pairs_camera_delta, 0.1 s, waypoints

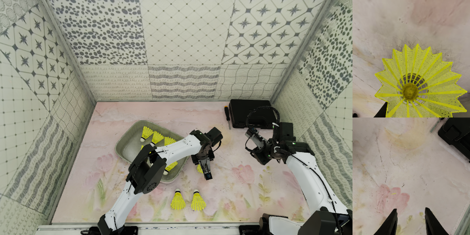R 353 153 820, -15 20 97, 81 -53 23, 37. L 132 210 922, 14 48 87, -97 26 2, 41. Camera 878, 0 -64 -77

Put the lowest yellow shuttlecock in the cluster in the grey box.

R: position x=+0 y=+0 z=+0 rotation rx=+0.0 ry=+0.7 rz=+0.0 grip=+1 | L: position x=+12 y=+7 z=+18 rotation rx=-0.9 ry=+3.5 rz=-1.8 grip=+1
